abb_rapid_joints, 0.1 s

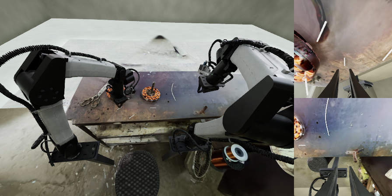R joints -23 74 71 -79 -4 -22, 214 -369 175, 15 0 -99, 0 -100 0, 27. L joints -40 110 76 -66 -2 14, 240 99 36, -10 14 -98, -80 -59 0, 24. Camera -110 -32 549, 61 -8 -79, -8 -100 4
T_ROB_R: MoveAbsJ [-22.8,73.5,70.8,-78.9,-3.5,-22.4], vmax, fine, tool0;
T_ROB_R: g_MoveTo 26.7;
T_ROB_L: MoveAbsJ [-40.0,110.1,76.2,-65.7,-2.4,13.5], vmax, fine, tool0;
T_ROB_L: g_MoveTo 23.6;

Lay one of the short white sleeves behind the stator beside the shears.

T_ROB_R: g_MoveTo 26.2;
T_ROB_L: MoveAbsJ [-40.0,110.1,76.0,-65.7,-2.4,13.5], vmax, fine, tool0;
T_ROB_L: g_MoveTo 24.4;
